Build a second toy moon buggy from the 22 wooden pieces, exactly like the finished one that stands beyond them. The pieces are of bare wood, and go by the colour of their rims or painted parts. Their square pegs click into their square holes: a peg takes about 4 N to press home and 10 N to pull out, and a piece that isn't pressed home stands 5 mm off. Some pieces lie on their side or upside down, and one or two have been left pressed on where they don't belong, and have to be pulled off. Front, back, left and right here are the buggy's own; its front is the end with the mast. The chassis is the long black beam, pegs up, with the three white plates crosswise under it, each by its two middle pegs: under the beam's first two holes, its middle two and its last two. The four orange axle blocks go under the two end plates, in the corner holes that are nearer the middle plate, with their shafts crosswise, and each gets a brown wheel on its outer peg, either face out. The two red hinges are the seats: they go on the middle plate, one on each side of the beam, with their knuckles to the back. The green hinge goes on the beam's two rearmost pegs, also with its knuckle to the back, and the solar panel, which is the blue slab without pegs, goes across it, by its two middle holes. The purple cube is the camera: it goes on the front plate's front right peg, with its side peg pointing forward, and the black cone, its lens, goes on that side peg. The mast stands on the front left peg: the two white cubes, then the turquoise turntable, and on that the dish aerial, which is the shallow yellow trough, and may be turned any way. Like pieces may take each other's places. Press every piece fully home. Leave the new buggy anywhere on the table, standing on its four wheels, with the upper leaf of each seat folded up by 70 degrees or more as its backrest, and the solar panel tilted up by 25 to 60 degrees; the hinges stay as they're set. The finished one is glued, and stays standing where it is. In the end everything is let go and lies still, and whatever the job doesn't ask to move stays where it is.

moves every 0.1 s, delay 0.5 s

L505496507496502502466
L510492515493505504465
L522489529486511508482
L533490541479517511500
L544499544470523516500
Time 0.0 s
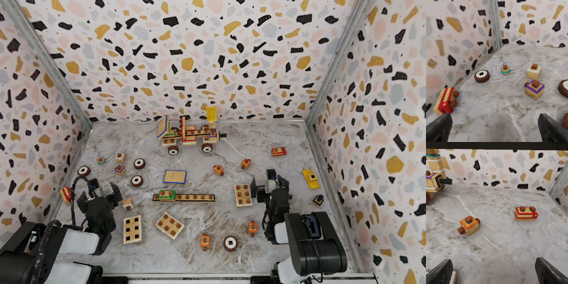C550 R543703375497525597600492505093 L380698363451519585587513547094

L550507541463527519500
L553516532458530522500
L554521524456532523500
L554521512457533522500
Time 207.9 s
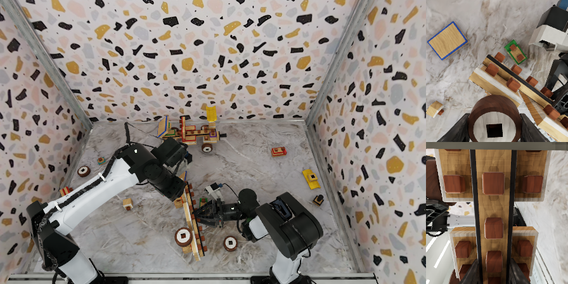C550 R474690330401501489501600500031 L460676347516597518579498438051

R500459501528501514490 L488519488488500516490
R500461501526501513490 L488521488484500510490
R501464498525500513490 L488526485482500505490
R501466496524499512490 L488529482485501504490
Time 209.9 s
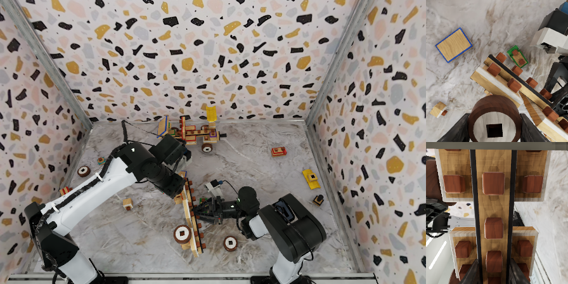C550 R474688332400500491500600504031 L460673349517596523580500440051

R502506496497500498490 L499506497
R501504498 L499503499
R500503500 L499502500
R500503501
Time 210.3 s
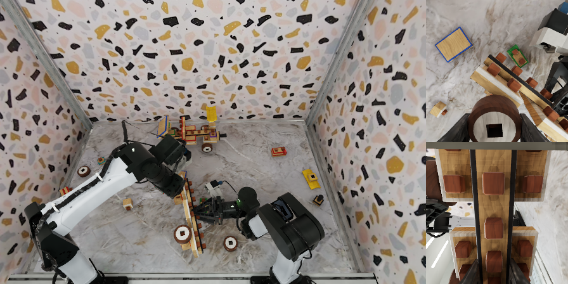C550 R474688331401500489499600503031 L460674348517596522580500439051

R500502501
R500502501 L499501501500500501515
R500502501 L499500501501500501515
R500502501 L499500501501500501514
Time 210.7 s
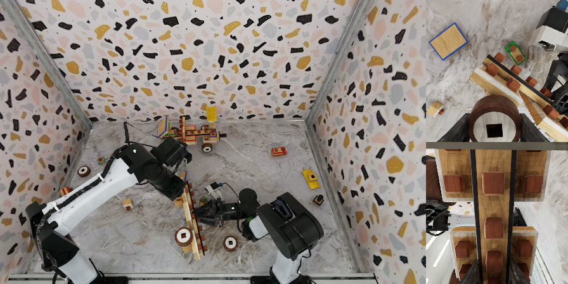C550 R474689330401500488500600501031 L460675347517597520579499439051

R500506502495501498490 L500498501
R500509503493501497490 L500496502
R500509503492501497490 L500496502
R500509503493501497490 L501496502
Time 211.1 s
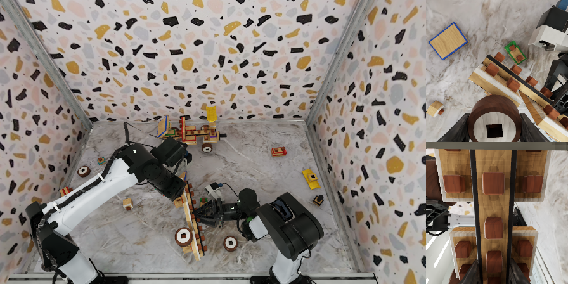C550 R474688329401500488499600504031 L460676347516597519579499438064

R500508502493501498490 L499485499
R500507502495501498490 L498474497
R500505502496501499490 L496451494502500497500
R500502501 L493435493503499496500
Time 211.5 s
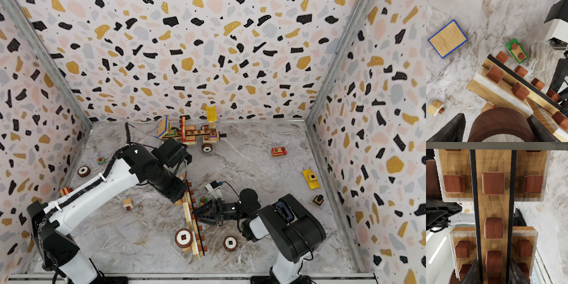C550 R474687329401499488499600507031 L459676347515597519579500439065

L477452518502489497500
L460477543500479499500
R506494503 L443505561496472502500
R512489504 L439515568496470501500
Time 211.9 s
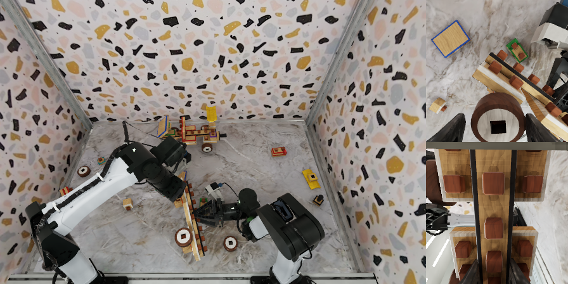C550 R474689329401501488500600501031 L459670347516596521579500439065

R512468505504500501490 L437513562498471500514
R510448504506499501490 L436507558501471498514
R504446503522498503490 L431505554503472498508
R500456506535499503490 L428506551504472498500
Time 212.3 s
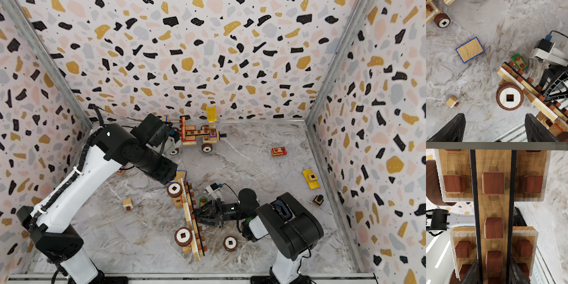C550 R474690330401501488501600499031 L449657358516595527588499452065

R499479510542501502490 L424509545504472498500
R499491511546503502490 L422510542504472498500
R498492513552503503490 L419512537504473498500
R498488514556504505490 L418512533505474499500
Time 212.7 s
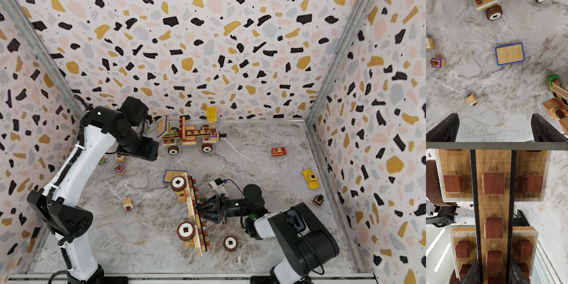C550 R477677332400499491498600508031 L427663378506596527598499483079

R497487516559504505490 L416515526504475499500
R497489518560504505490 L416516521504475500500
R497491519560504504490 L419518516505476500500
R497493520560505503490 L423519511504478500500
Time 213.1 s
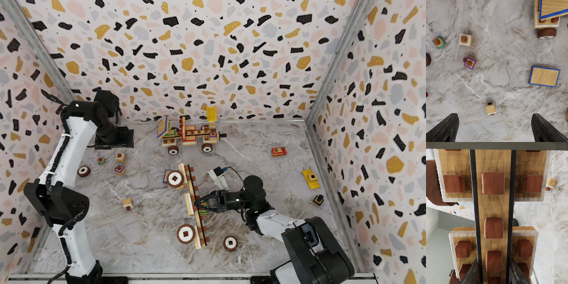C550 R477674333400501491497589545031 L401668390497596527599499513079

R497493519560505503490 L434521508504481500500
R497494519560505503490 L441525505503483500500
R497495519560505502490 L453527505503487500500
R497494520561504502490 L461529503502489500500
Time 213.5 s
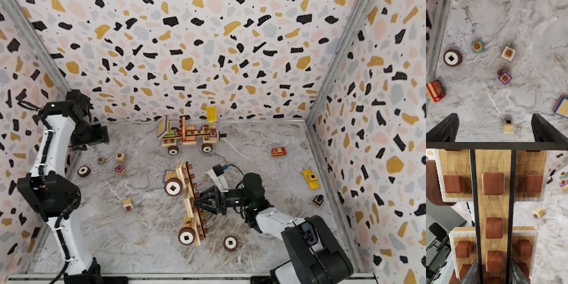C550 R476674337400501494496553584031 L373675396490596525592499539079

R497493520562504502490 L473539504501492500500
R497493520562504502490 L482549505501494500500
R497495519562504501490 L490554504501496500500
R497496519562504500490 L493549505503497500500
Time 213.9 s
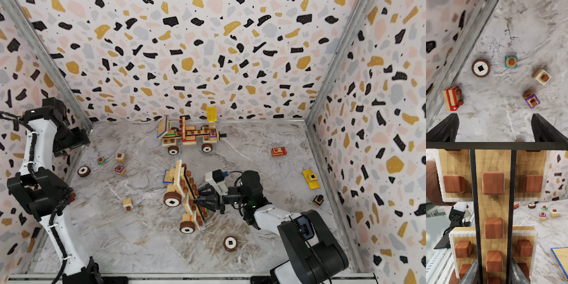C550 R475676341400502499499503600031 L353682395486596524583498556079

R497497520562504500490 L492533509505497501500
R498499521562504500490 L491520511507497502500
R498503520559504499490 L491507511507497502500
R498504518556504499490 L492504508505497501500
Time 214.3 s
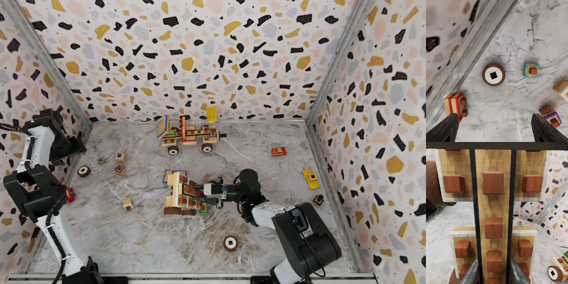C550 R474678346400502502501451587031 L348699393487598517580500560079

R498506515550504499490 L493499506504497501500
R499508514544503500490 L494499504503498501500
R499509510534502501490 L495499503502498500500
R500509507525501501490 L495499502502498500500
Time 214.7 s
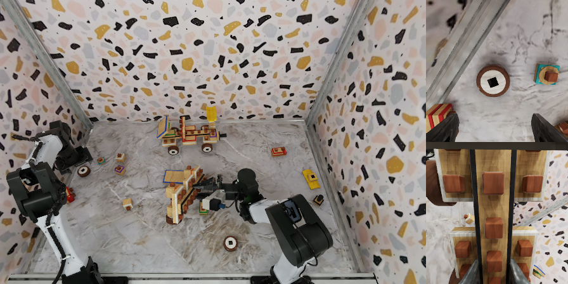C550 R474682351400502506501413550031 L348709394486597518580500560079

R501500504517501502490 L496500501
R501494503512501502490 L497500501
R502491502508501502490
R502494502506501501490
